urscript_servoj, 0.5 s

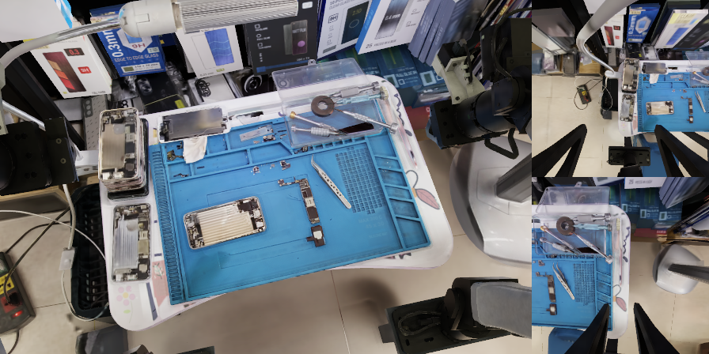R joints -10 76 60 -54 -5 -11, 288 -283 135, 34 4 -94, 3 -100 -3, 34. L joints 12 75 98 -84 7 10, 271 292 309, 47 -1 -88, 0 -100 2, 92. Camera 8 65 780, 36 -7 -93, -20 -98 0
servoj([-0.1804, 1.3245, 1.0467, -0.9455, -0.0844, -0.1935]) # right
rq_move(162) # right
servoj([0.2122, 1.3176, 1.7086, -1.4700, 0.1224, 0.1791]) # left
rq_move(0) # left

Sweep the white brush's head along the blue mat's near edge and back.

servoj([-0.1559, 1.4251, 0.9271, -0.7008, -0.0753, -0.2042]) # right
rq_move(177) # right
